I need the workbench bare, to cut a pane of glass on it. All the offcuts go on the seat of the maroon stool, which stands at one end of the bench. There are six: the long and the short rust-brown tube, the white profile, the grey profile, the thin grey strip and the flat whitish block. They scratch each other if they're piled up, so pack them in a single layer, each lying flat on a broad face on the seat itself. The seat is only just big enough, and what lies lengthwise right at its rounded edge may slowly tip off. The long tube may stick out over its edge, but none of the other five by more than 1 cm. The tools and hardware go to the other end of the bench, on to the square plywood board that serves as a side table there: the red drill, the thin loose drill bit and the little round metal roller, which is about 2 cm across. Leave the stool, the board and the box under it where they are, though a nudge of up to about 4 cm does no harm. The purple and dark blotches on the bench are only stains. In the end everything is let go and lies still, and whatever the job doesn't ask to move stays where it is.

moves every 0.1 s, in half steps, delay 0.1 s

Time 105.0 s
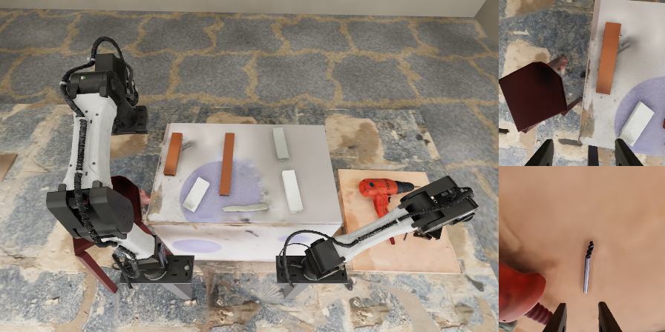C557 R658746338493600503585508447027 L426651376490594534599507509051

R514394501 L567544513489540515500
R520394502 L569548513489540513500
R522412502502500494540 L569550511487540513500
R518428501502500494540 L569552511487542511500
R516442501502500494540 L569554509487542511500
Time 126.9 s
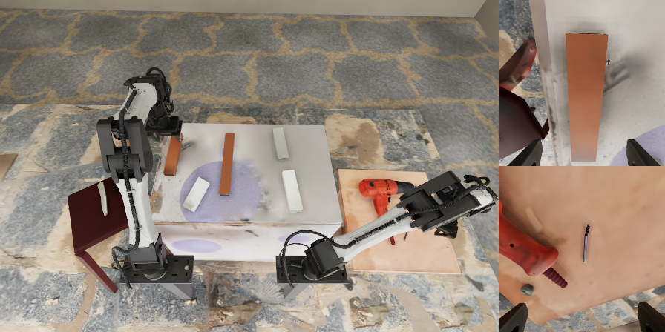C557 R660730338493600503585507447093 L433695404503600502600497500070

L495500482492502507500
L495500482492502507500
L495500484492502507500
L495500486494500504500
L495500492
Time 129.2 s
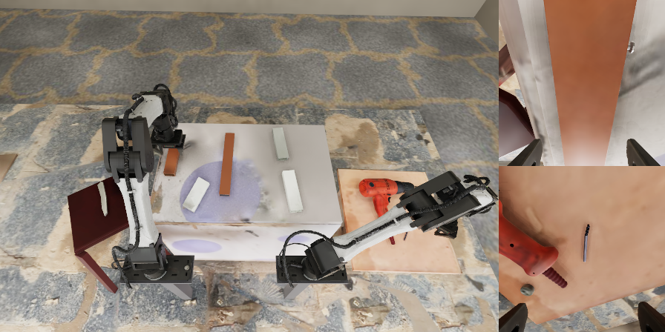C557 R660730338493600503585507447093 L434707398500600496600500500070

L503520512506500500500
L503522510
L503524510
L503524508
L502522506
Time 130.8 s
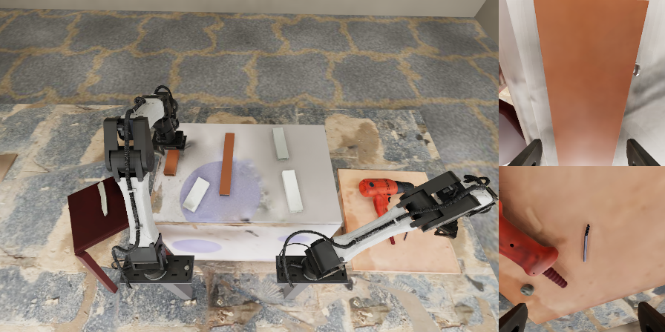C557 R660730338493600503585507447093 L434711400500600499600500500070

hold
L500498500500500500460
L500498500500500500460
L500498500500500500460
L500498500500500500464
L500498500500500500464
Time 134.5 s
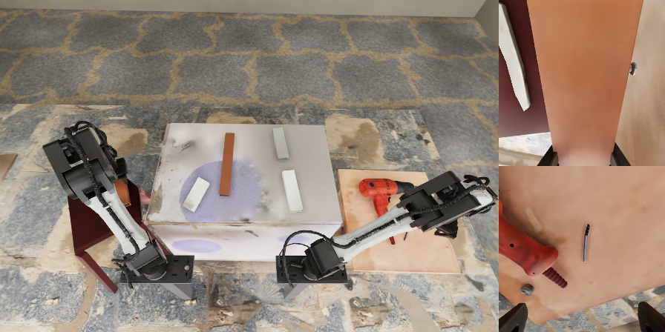C557 R660730338493600503585507447093 L389718369502600497592499540037

L463530489504500504490
L463530487
L463530487504498502490
L471522490
L475518492
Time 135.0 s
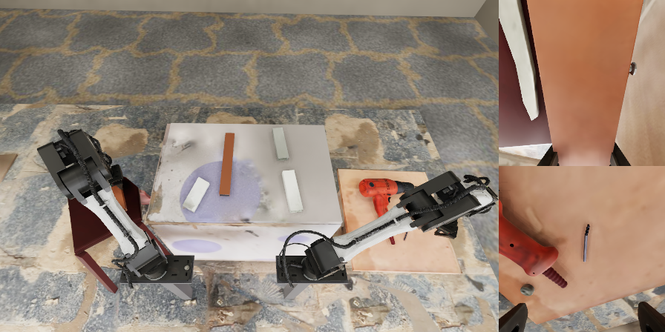C557 R660730338493600503585507447093 L384723367501600498590500543037

L477516492
L477516490502502502490
L477518488
L479518488500500500490
L481516491
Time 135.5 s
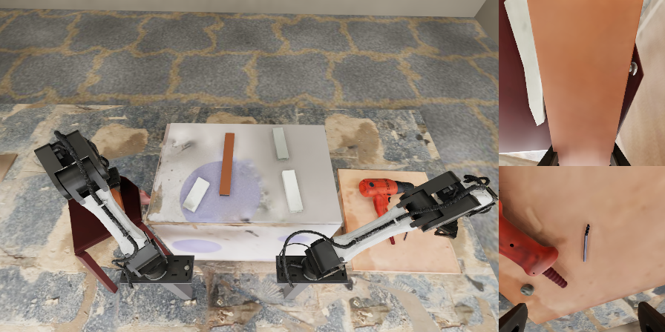C557 R660730338493600503585507447093 L382726366501600499590500544037

L485512493
L486506497
L486502499
L486502497
L488502497
L488502497
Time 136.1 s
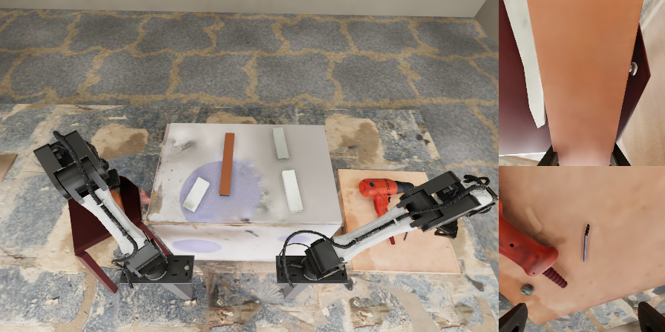C557 R660730338493600503585507447093 L381727365502600498590500544037

L490502499
L494502498
hold
hold
hold
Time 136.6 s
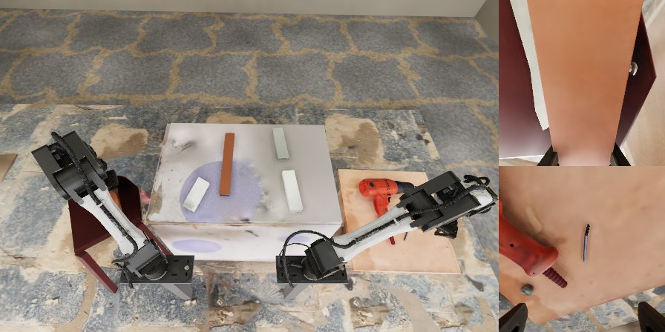C557 R660730338493600503585507447093 L379727364501600499590500543037

L502512498
L506524498
L508538495
L508544495
L504530500
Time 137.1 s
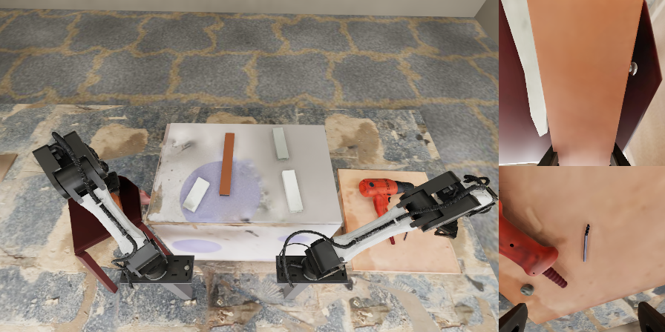C557 R660730338493600503585507447093 L380731364501600498590500543037

L500524504
L500520506
L502524504
L504524502
L502522502
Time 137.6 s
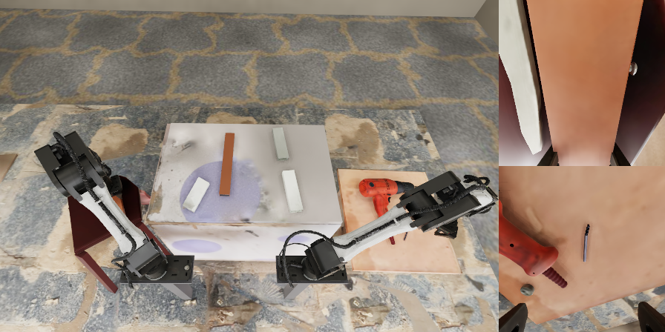C557 R660730338493600503585507447093 L380736364501600499590500543037

L502516502
L502514504
L502514502
L504512502
L504506502
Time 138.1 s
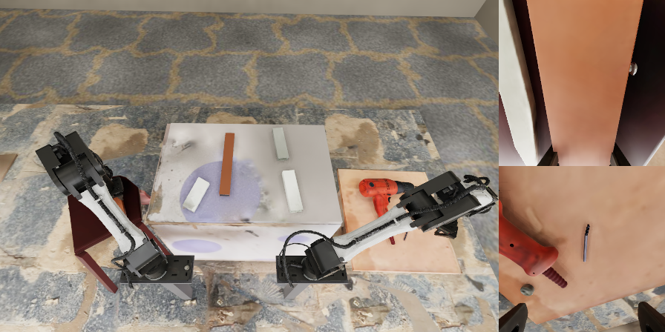C557 R660730338493600503585507447093 L380740364501600499590500543037

L504502502
L504502500
L504500500500498500514
L504500500500498500512
L506500500500498500511
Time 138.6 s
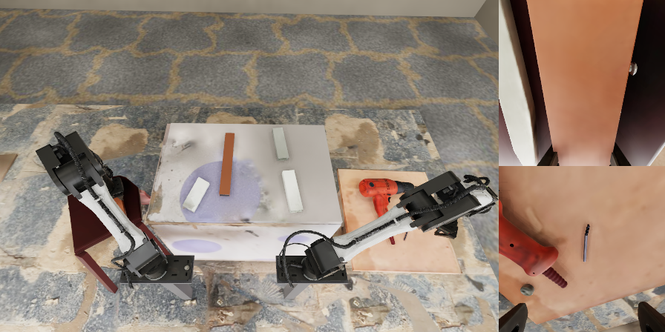C557 R660730338493600503585507447093 L379740365501600499590500543042

L506500500
L504498500
hold
hold
hold
hold
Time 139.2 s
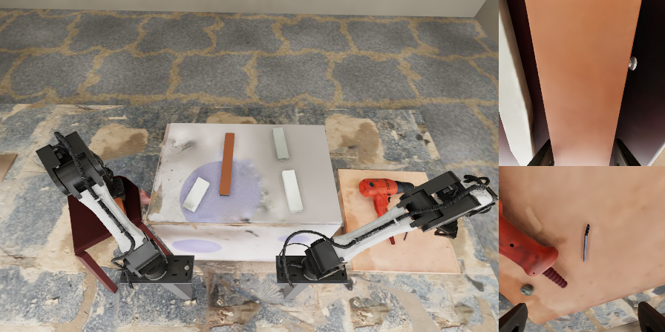C557 R660730338493600503585507447093 L380740364501600499590500543048

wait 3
L498496502
hold
hold
L496486504502500502500
L494476506504500504500
L491458511506500506500
L489438515507500508500
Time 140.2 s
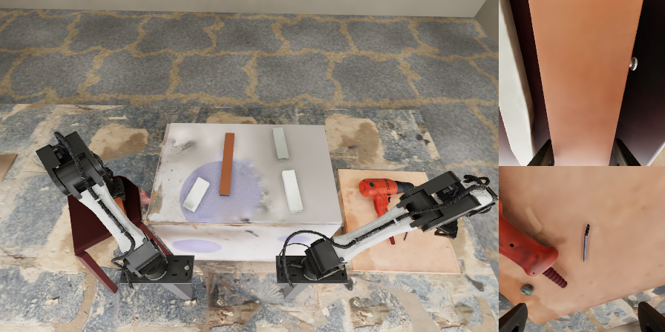C557 R660730338493600503585507447093 L380740364500600499590500544048

L493432509504500504500
L502436498
L508440495496502496500
L510438495494502494500
L514434499494502494500
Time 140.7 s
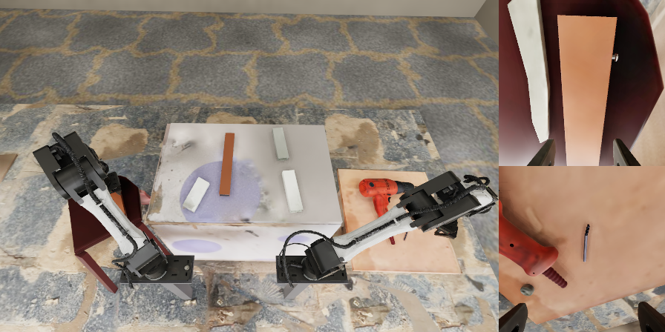C557 R660730338493600503585507447093 L379730365498600502590501544048

L522432500494502494500
L537426507496504496500
L549420514498508498500
L556416518498508498519
L558416520498508498519
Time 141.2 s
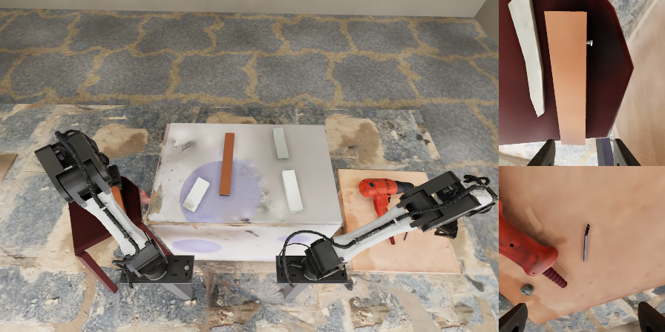C557 R660730338493600503585507447093 L385720366500600500591500542052

L556418518498506498511
L557422516498504498500
L559424514496504498500
L561424513496506498500
L569434515498506498500
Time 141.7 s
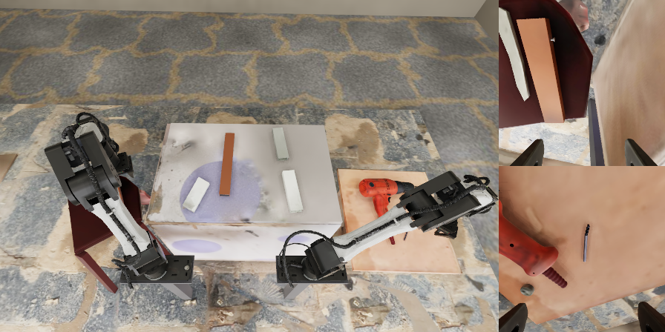C557 R660730338493600503585507447093 L396707371500600500593500536067

L575446514498506498500
L581460516498508498500
L584468518498508498500
L582472520498508500500
L582472520500506500500
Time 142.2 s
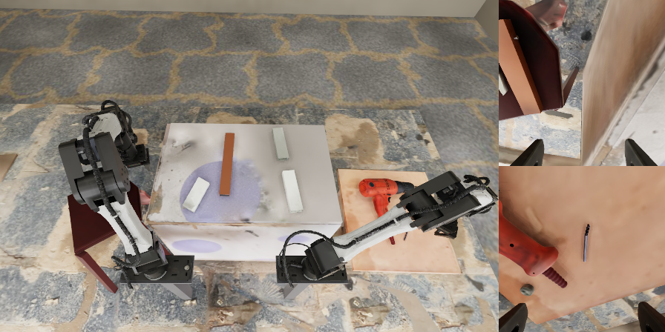C557 R660730338493600503585507447093 L411702375500600498596500529067

L582470522502506500500
L580470522502506500500
L582470522502506500500
L582470522502506500500
L582474518500506500500
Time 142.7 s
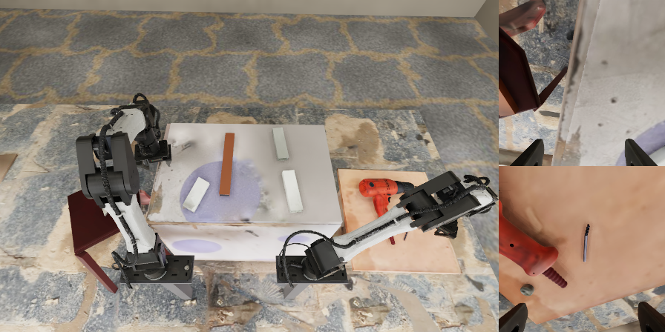C557 R660730338493600503585507447093 L429700380500600499598500521067

L582478518500506500500
L581482516498506500500
L583488516496506500500
L583494516494506500500
L581498514492506501500
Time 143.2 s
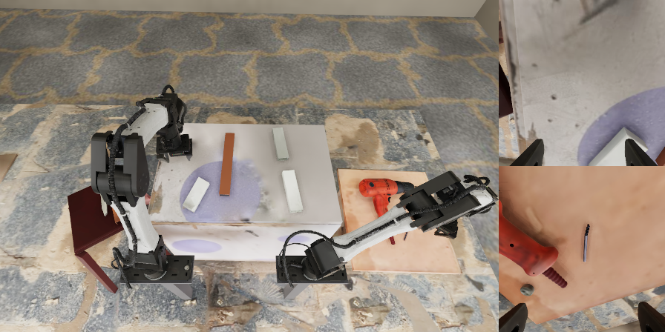C557 R660730338493600503585507447093 L446697384500600502599500513067

L581498512492506501500
L581496512492506501500
L583498510492506501500
L583500510492506503500
L583502508492508503500
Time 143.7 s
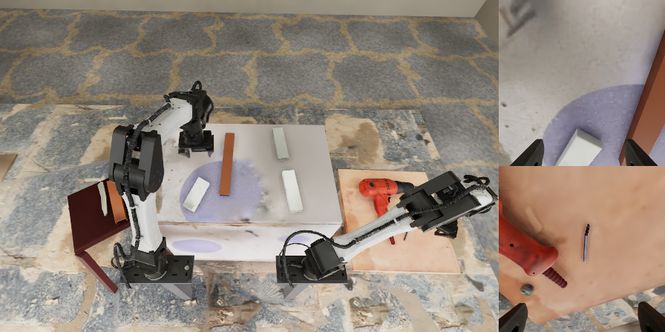C557 R660730338493600503585507447093 L464696388501600502600499506067

L575504506492506503500
L552504502492504503500
L540506501492502503500
L536506499492502503500
L536506501492504503500
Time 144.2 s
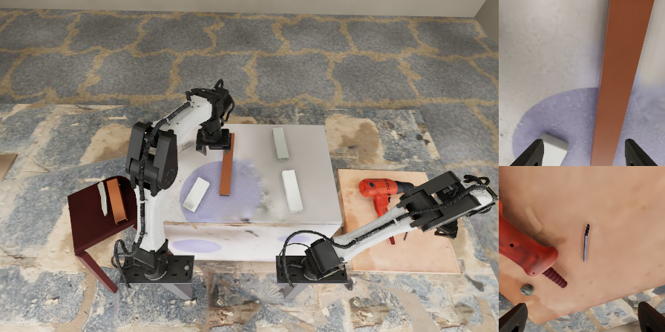C557 R660730338493600503585507447093 L477695390501600502600499502067

L536506499492504503500
L524506496492504503500
L518506495492502503500
L516506495492502503500
L520506498492502503500
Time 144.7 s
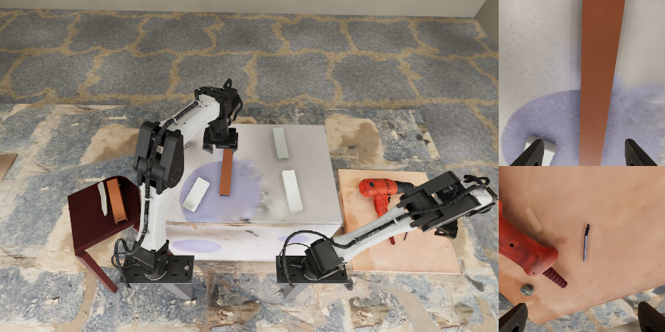C557 R660730338493600503585507447093 L482695391501600502600499500067

L524508498492504503500
L524510496492504503500
L518510495492504505500
L512508493492502503500
L506508494492500503500
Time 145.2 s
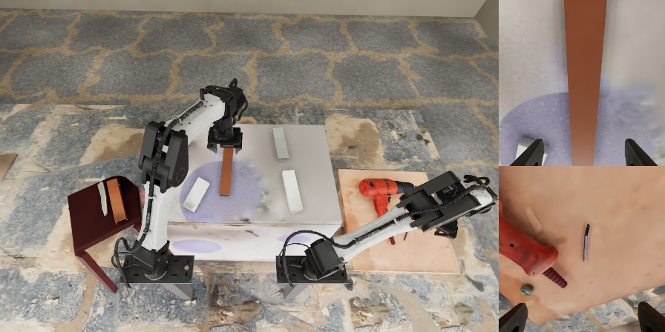C557 R660730338493600503585507447093 L486695392501600502600499498067

L504506494492500503500
L504506496494500502500
L504508496494500502500
L504508496494502502500
L502506494
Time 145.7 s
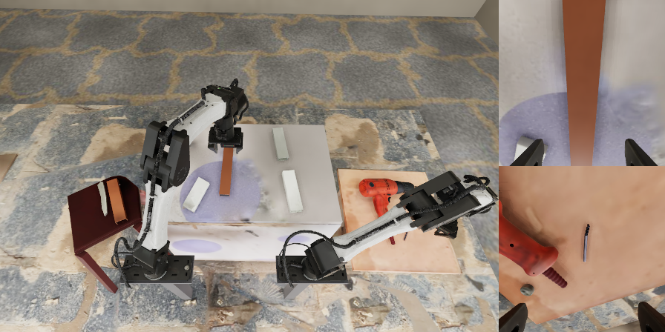C557 R660730338493600503585507447093 L486696392500600500600500498067

L502502496
hold
hold
hold
hold
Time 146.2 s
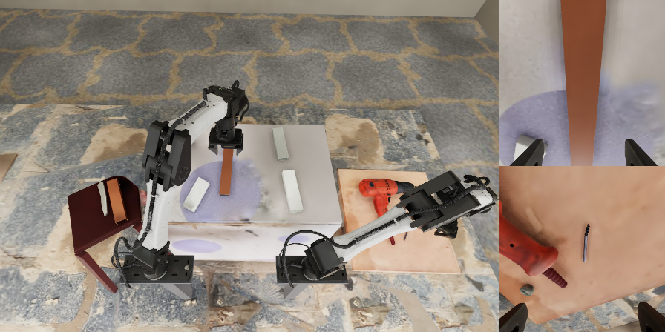C557 R660730338493600503585507447093 L486697391499600499600501498067

L498512500
L496526498
L494542498
L496554498
L498540506
L501536512508498497500
L503534514508498495500
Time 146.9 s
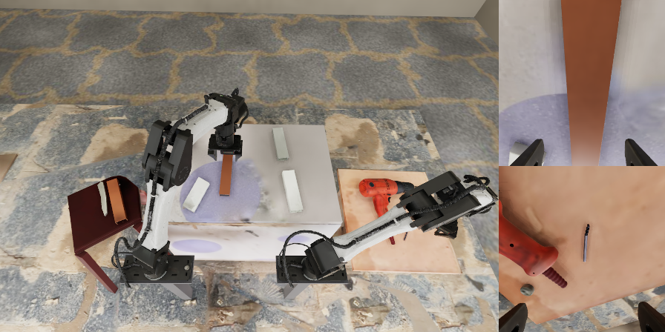C557 R660730338493600503585507447093 L485703389498600496600502498067

L501536510506500498500
L501530510
L501528512
L501532510
L500536506
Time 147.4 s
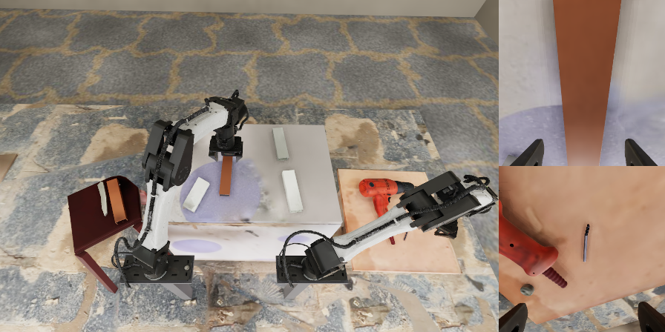C557 R660730338493600503585507447093 L485706390499600498600501498067

L498532504
L498532506
L500530506
L498528504
L498526502
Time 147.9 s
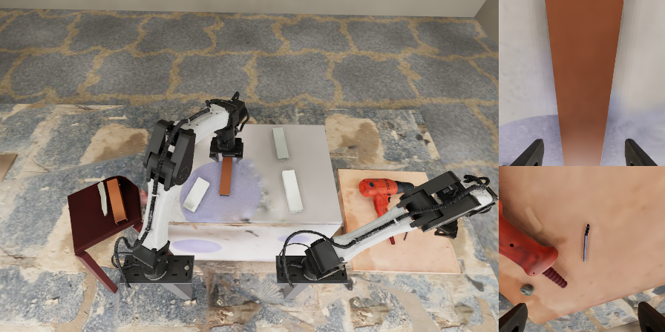C557 R660730338493600503585507447093 L486708391499600498600501498067

L498522502
L498520502
L498520502
L496520502
L498516502
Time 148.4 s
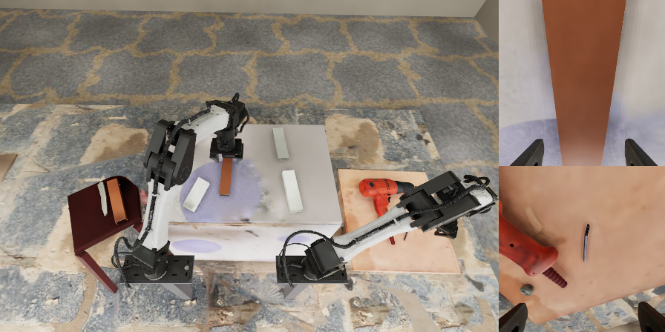C557 R660730338493600503585507447093 L486710391499600498600501498067

L498510502
L498504504
hold
hold
hold
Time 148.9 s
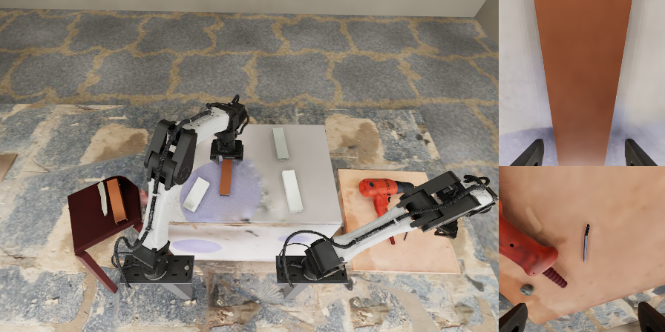C557 R660730338493600503585507447093 L486712391499600499600501498067

hold
L498500498500500500460
L498500498500500500460
L500498498500500500460
L500498500500500500465
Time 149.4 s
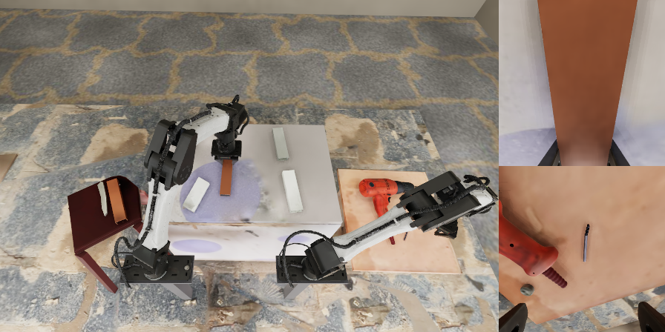C557 R660730338493600503585507447093 L486712391499600499600501498036

L500498500500500500465
L500498500500500500465
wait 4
L500482502502500498490
L502466504504500498490
L502446504506500498490
L504428506506500496490
L502414506506500498490
L502406506506500498490
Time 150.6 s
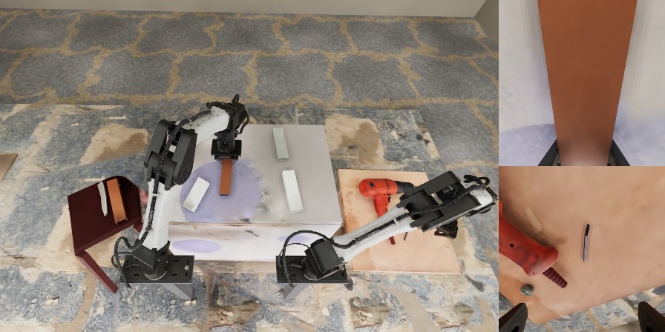C557 R660730338493600503585507447093 L486710391499600498600501498036

L498408498502500498490
L491410493
L471416484500496500490
L450422482500494500490
L428434479502490500490
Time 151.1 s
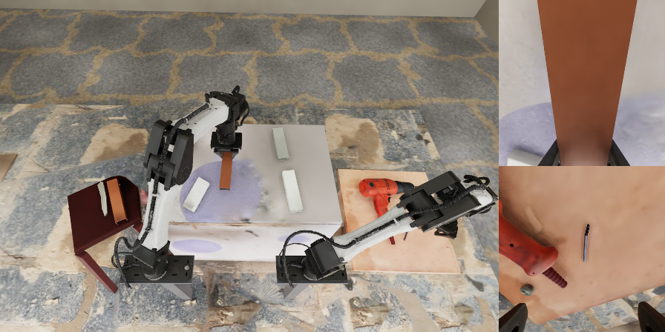C557 R660730338493600503585507447093 L485701391499600498600501498036

L414446480502488498490
L408464475502488500490
L410472479502490498490
L412476481506492498490
L415472490510492495490
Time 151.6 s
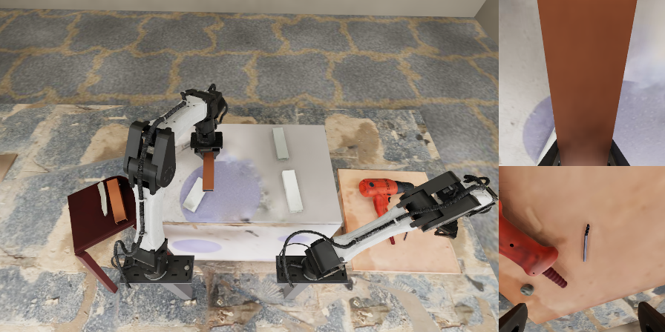C557 R660730338493600503585507447093 L468698386498600494600503508036

L417472494512492495490
L417472496514492497490
L417476494514492497490
L417478494512492497490
L415478494512492497490
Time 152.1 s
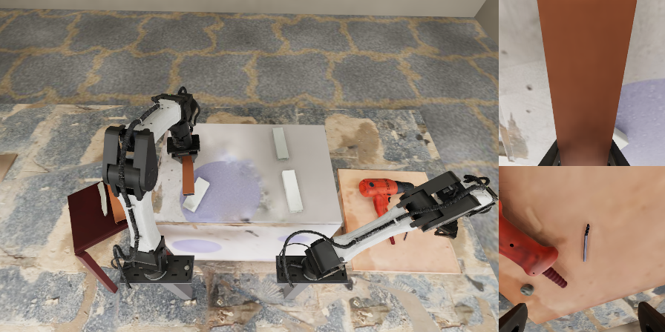C557 R660730338493600503585507447093 L450698382499600493599502517036

L415478494512492499490
L415480490512492499490
L415480490512492499490
L415484490512494499490
L415486492512494501490
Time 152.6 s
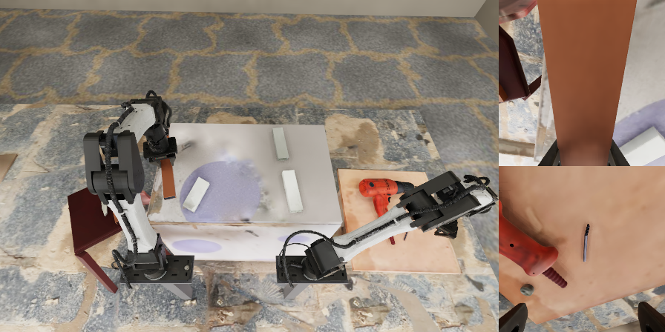C557 R660730338493600503585507447093 L433698379500600493596501527036

L415488490512494501490
L415488490512494501490
L413488489512494501490
L413488489512494503490
L415492488510494503490
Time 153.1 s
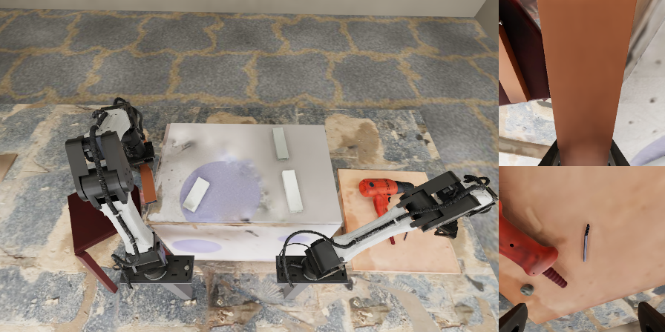C557 R660730338493600503585507447093 L415700374502600494594501535036

L415498486510494503490
L429514489508496503490
L441532492506498504490
L460546497
L468556500504502502490
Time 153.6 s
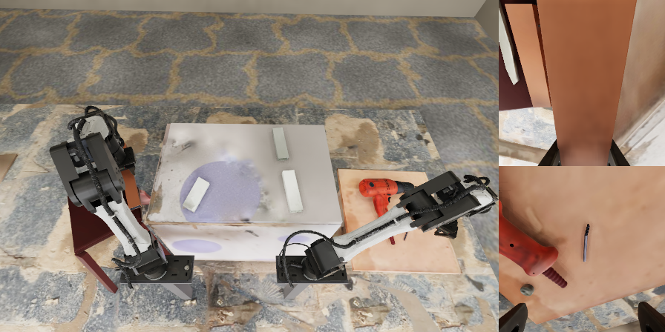C557 R660730338493600503585507447093 L401703371501600497591500541036

L470558502
L468556504506498504490
L466554507506498504490
L466554507506498504490
L473538508506500504490
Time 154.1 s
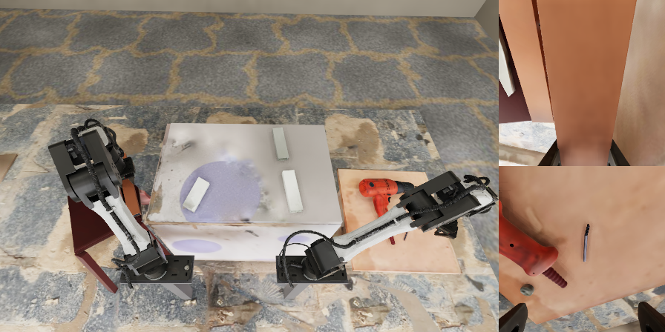C557 R660730338493600503585507447093 L397715369502600496591500542036

L477534508506500504490
L479530508506500504490
L478532506506500504490
L480528502
L482522503
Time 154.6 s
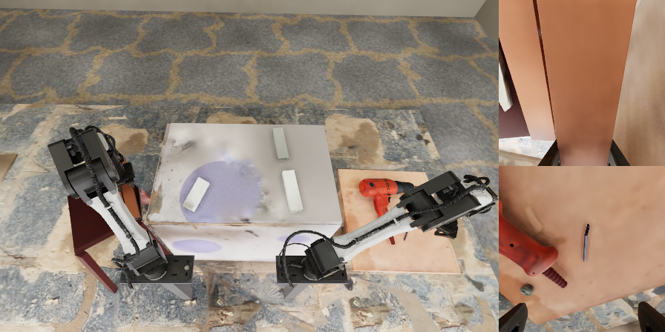C557 R660730338493600503585507447093 L395723368501600497590500543036

L482518505
L484518503
L486520501502498502490
L486520499
L486516501
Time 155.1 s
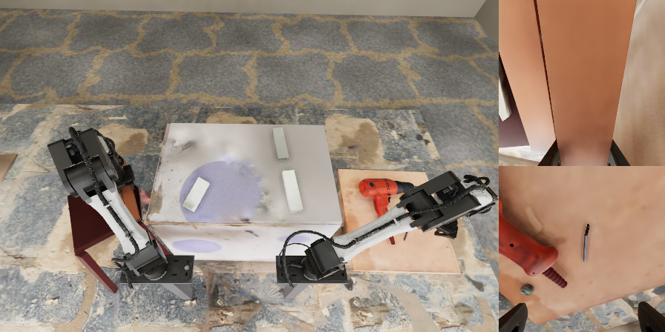C557 R660730338493600503585507447093 L393726368501600498590500543036

L488510501
L490506501
L490504501
L492504499
L492504499
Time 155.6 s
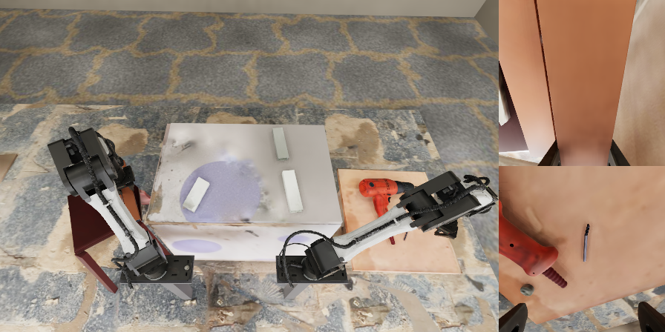C557 R660730338493600503585507447093 L393727369501600499590500543036

L494502498
L496502500
hold
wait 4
L502510500
L504522502
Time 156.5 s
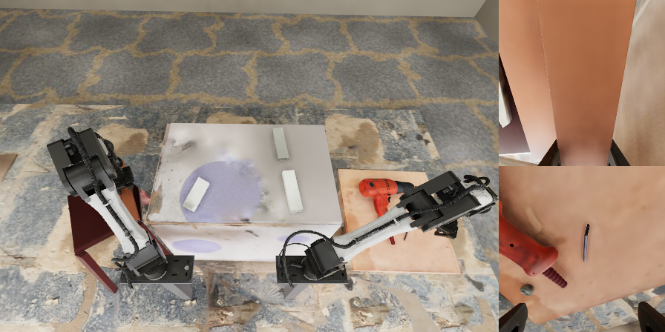C557 R660730338493600503585507447093 L392728369500600499590500543036

L504534502
L504540502
L502528506
L501522508
L501518510
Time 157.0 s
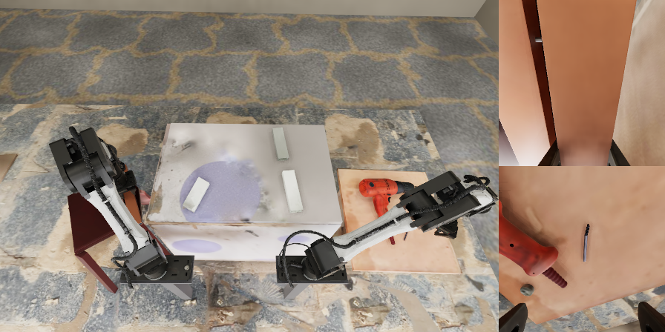C557 R660730338493600503585507447093 L392734368501600498590500543036

L501520508
L502520504
L502520504
L502514506
L502512506
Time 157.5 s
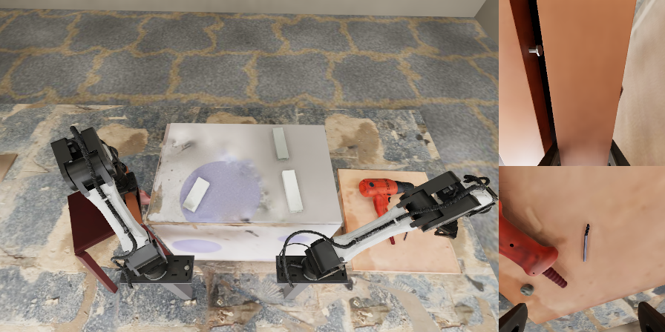C557 R660730338493600503585507447093 L392738369501600499590500543036

L502512506
L502508506
L504504504
L504502504
L504500504
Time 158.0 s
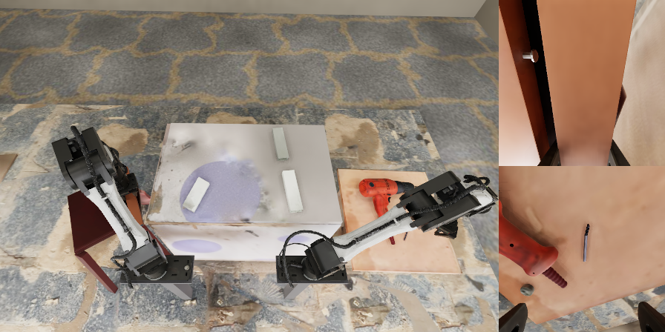C557 R660730338493600503585507447093 L391740369501600499590500543036

L504500504500502500514
L504498502500502500509
L504498502500502500508
hold
hold
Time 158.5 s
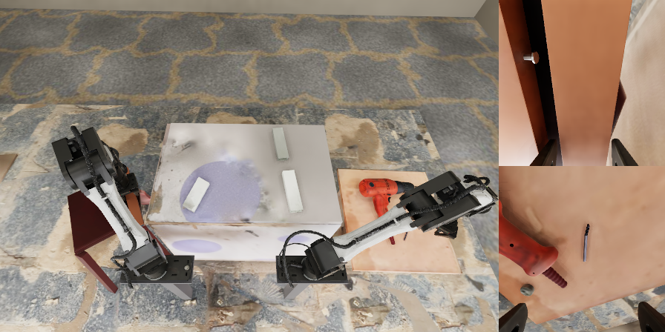C557 R660730338493600503585507447093 L391740369500600499590500543045

hold
L500488504
L496478506502500502500
L495458510506500504500
L491438515508500505500
L493424513506500504500
L498420506
L502426500498500500500
L502426500
